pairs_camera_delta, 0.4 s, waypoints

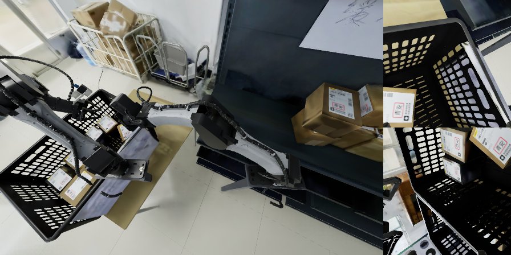R -333 -34 599, -74 5 67, 49 71 50, 46. L -465 -75 622, 76 16 63, 50 47 -73, 90. Camera 552, -3 -48 -88

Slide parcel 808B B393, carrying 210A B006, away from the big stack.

R: position x=-4 y=-13 z=-35 rotation rx=+0.5 ry=-1.7 rz=+0.7 grip=-1 | L: position x=+10 y=-1 z=-26 rotation rx=-2.6 ry=+3.5 rz=-1.4 grip=-1
